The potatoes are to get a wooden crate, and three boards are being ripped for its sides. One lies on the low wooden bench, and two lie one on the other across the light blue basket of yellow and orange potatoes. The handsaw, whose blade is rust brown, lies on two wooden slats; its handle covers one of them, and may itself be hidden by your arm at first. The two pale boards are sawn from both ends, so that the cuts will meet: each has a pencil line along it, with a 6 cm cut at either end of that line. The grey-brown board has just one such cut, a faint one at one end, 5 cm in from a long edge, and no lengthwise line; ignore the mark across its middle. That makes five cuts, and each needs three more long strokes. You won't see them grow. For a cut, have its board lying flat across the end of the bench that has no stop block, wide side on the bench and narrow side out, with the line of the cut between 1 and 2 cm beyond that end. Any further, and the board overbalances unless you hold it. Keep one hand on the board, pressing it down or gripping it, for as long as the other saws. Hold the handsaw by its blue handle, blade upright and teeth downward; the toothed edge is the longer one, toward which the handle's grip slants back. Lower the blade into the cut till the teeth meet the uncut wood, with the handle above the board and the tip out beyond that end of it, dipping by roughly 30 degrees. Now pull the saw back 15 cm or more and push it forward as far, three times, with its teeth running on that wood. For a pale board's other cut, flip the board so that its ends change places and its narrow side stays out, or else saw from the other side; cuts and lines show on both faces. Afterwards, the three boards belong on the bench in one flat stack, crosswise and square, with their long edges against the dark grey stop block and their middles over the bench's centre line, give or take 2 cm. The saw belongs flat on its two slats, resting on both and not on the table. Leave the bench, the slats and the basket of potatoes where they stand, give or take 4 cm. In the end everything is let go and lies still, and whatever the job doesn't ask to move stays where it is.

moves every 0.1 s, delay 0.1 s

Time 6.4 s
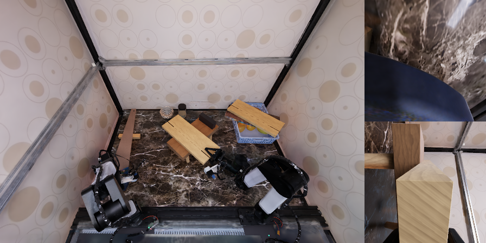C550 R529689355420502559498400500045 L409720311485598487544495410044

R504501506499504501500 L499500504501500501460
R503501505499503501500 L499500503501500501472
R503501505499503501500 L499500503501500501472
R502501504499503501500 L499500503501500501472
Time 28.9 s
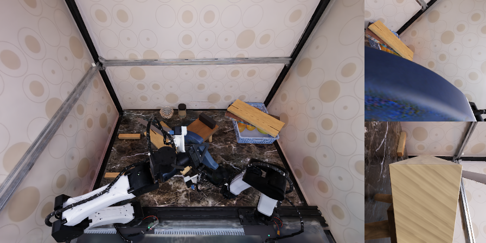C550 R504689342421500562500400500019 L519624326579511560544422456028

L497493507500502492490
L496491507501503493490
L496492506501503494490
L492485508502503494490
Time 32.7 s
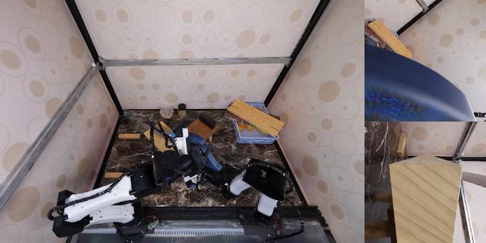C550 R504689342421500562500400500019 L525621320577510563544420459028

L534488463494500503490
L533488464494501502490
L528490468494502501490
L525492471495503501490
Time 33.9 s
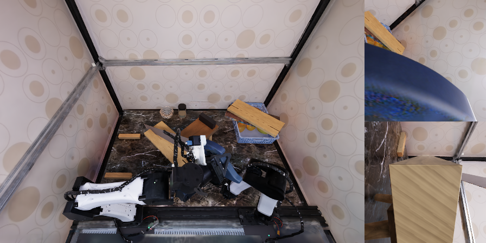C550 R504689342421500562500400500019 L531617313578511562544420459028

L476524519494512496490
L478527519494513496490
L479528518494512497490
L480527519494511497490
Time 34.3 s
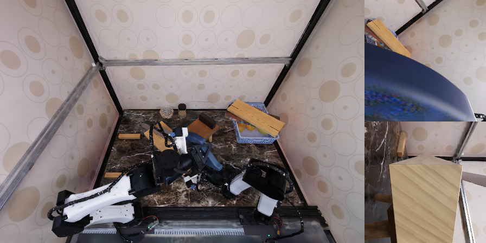C550 R504689342421500562500400500019 L518623326577509563542419460028

L484524515494509498490
L487523512494507499490
L495519504494506500490
L499517499494504500490
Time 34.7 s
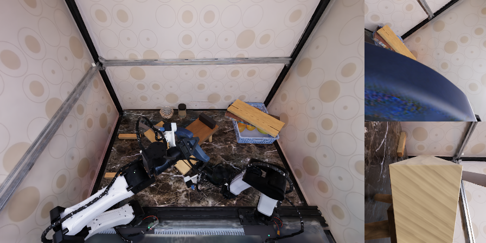C550 R504689342421500562499400500019 L510628335577508564541418461028

L506512492493502501490
L509510489493500502490
L518503480493499502490
L526497473492499503490
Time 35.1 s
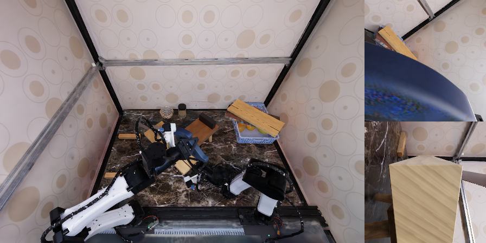C550 R504689342421500562499400500019 L512628332576508564542419460028

L533490467492499503490
L534487464493499503490
L534487463494499503490
L535488462494500503490
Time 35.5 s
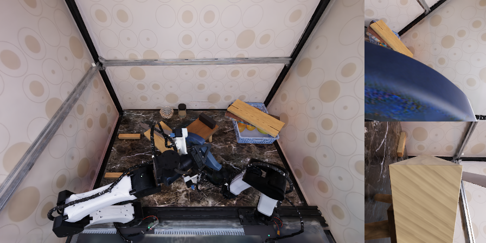C550 R504689342421500562499400500019 L524621320577511564544420460028

L535487463495501503490
L535487462495502503490
L529487467496503502490
L525488471498504501490
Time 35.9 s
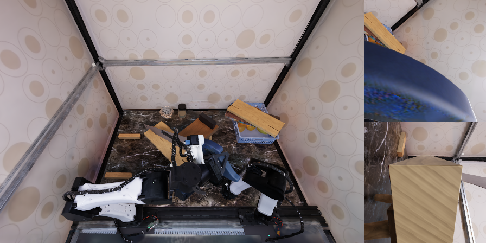C550 R504689342421500562500400500019 L536614309577511563544420460028

L515488481499504500490
L509486487501504499490
L506491490501505500490
L505496491500505501490
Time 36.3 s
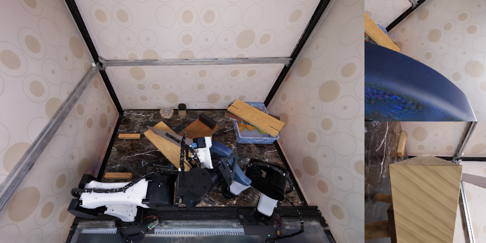C550 R504689342421500562500400500019 L538609306576508564542419460028

L506500490500506502490
L507502490500506503490
L507502490500507503490
L507502490500507503490
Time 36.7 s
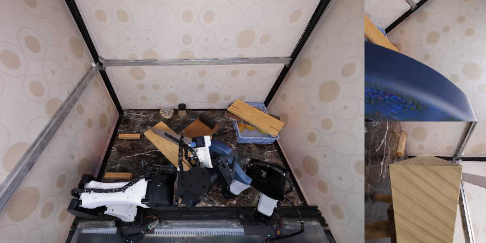C550 R504689342421500562500400500019 L538609306576507565542418460028

L507503490500506503490
L507504491500506503490
L507505492500505503490
L505504494500504502490
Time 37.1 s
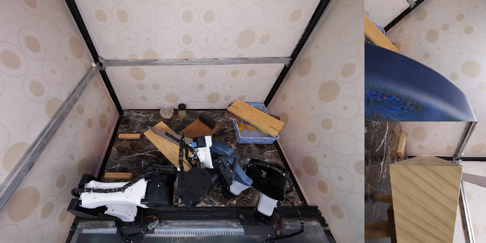C550 R504689342421500562500400500019 L539609305577509563543419459028

L503500496500503500490
L501498497
L501497498
L500497498
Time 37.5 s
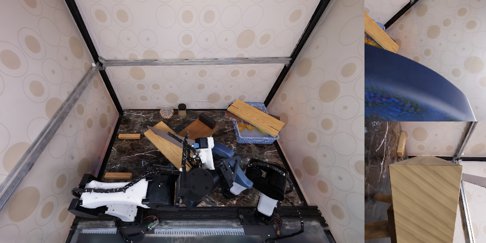C550 R504689342421500562500400500019 L539610304578511561543420459028

L500497499
L500497499
L500497499
L500497499
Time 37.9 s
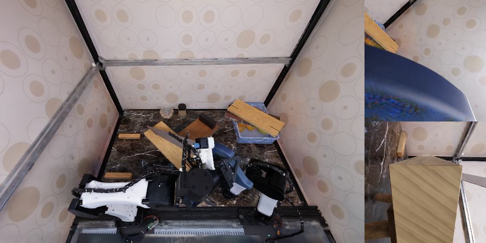C550 R504689342421500562500400500019 L540610304579511561543420458028

L499497500
L499497500
L499497500
L499498500
hold
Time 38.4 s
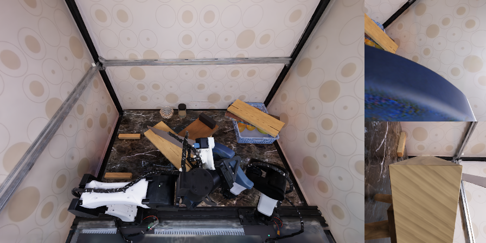C550 R504689342421500562500400500019 L540610304579510561543420458028

hold
hold
hold
hold
hold
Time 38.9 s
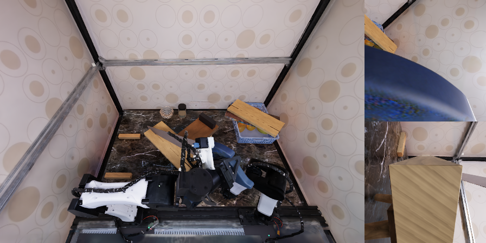C550 R504689342421500562500400500019 L539609304579509561542420458028

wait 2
L501502500
L501501499499501499490
L502500498498501498490
L498503502497503497490
L494504506497504496490
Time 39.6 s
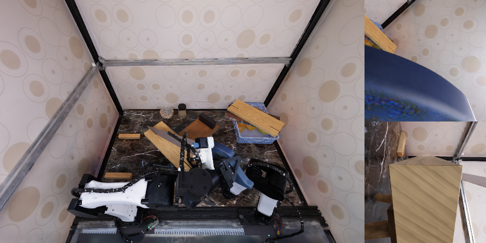C550 R504689342421500562500400500019 L539609304580509560541420457028

L485510516497504496490
L477513526498503495490
L470516535498501495490
L468518536498502496490
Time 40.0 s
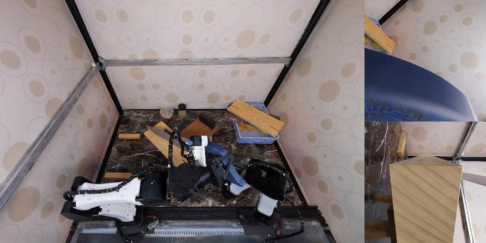C550 R504689342421500562500400500019 L533614309583507555537419455028

L469518536499502496490
L470519535499502497490
L471521535499501498490
L471521535500500498490
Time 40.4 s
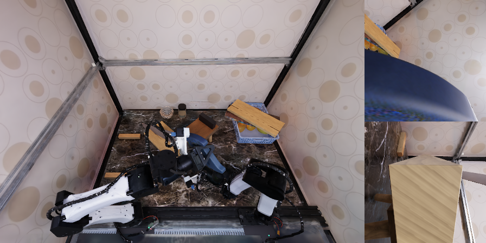C550 R504689342421500562500400500019 L520619322583504555534417455028

L474520533499497499490
L476518530499495501490
L484513523498494501490
L488510519498493502490
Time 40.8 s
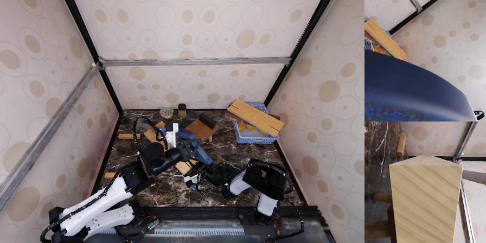C550 R504689342421500562500400500019 L513624330583503556533417455028

L494506512497490502490
L498504508497488503490
L507498499496487503490
L515492492496487503490
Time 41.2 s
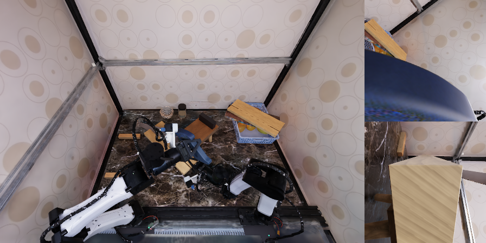C550 R504689342421500562500400500019 L515624328583503556534418455028

L521486486495487503490
L522484484494487503490
L524484483494487504490
L524484482495487504490
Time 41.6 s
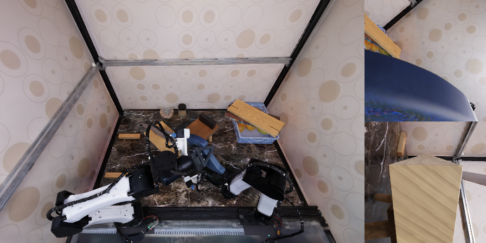C550 R504689342421500562500400500019 L526617316583505555535419454028

L525486482495488504490
L524487482496489503490
L519489488496490502490
L515490492496491501490
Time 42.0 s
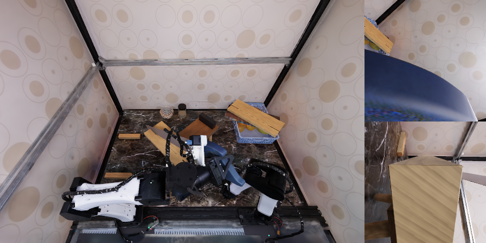C550 R504689342421500562500400500019 L538611304584507554536419454028

L507494500496491501490
L503496504496492500490
L495503512496494500490
L490507517496495499490
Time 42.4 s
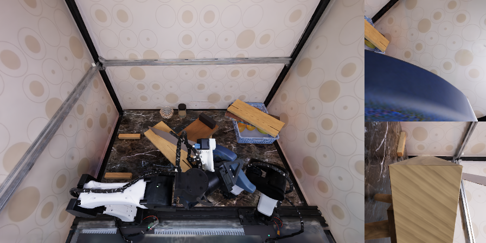C550 R504689342421500562500400500019 L541608301584506554536419454028

L481514527497496499490
L473519534497498498490
L466520540497498497490
L465519540497499496490
